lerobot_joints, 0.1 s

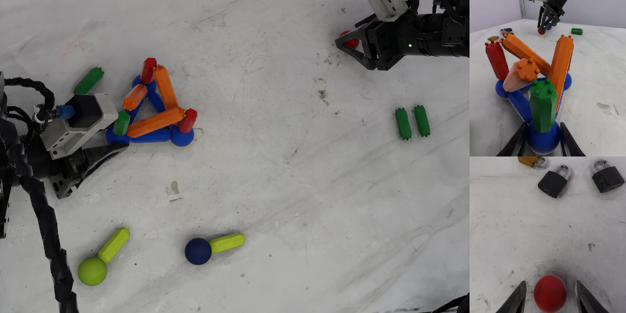R joints -1 114 72 -16 -24 -31, 468 -246 30, 47 39 -80, 60 -80 -3, 50. L joints -6 115 22 67 60 25, 300 125 25, 35 -91 -24, -93 -36 0, 33. Camera 3 201 728, 34 -30 -89, -11 -95 27
{"right_j1.pos": -1.3, "right_j2.pos": 114.4, "right_j3.pos": 71.7, "right_j4.pos": -16.3, "right_j5.pos": -23.5, "right_j6.pos": -31.0, "right_grip.pos": 52, "left_j1.pos": -6.1, "left_j2.pos": 115.5, "left_j3.pos": 21.6, "left_j4.pos": 66.6, "left_j5.pos": 59.6, "left_j6.pos": 24.6, "left_grip.pos": 35}

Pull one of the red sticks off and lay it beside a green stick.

{"right_j1.pos": 0.1, "right_j2.pos": 107.2, "right_j3.pos": 70.4, "right_j4.pos": -19.7, "right_j5.pos": -24.4, "right_j6.pos": -30.2, "right_grip.pos": 53, "left_j1.pos": -6.3, "left_j2.pos": 115.1, "left_j3.pos": 21.5, "left_j4.pos": 66.4, "left_j5.pos": 58.2, "left_j6.pos": 24.2, "left_grip.pos": 0}
